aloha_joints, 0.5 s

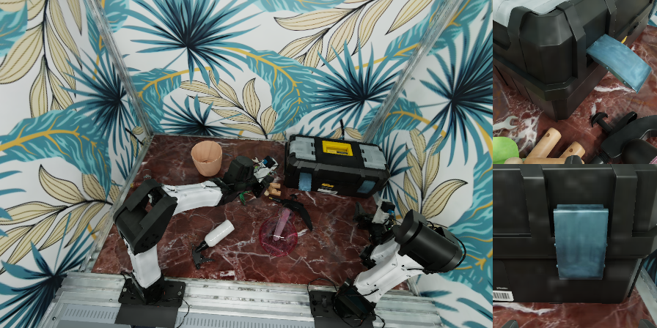R joints -41 105 12 86 -37 -4, 323 -453 90, 99 -7 -14, -7 -100 -1, 76. L joints -40 105 64 15 16 8, 373 -69 156, 48 -77 -42, -85 -53 0, 0. Camera -101 20 817, 64 1 -77, 6 -100 3
[-0.694, 1.825, 1.118, 0.268, 0.286, 0.142, 0.00, -0.718, 1.840, 0.203, 1.499, -0.642, -0.075, 0.80]

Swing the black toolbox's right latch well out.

[-0.694, 1.825, 1.118, 0.268, 0.286, 0.142, 0.00, -0.610, 1.968, 0.387, 1.446, -0.531, -0.060, 0.80]
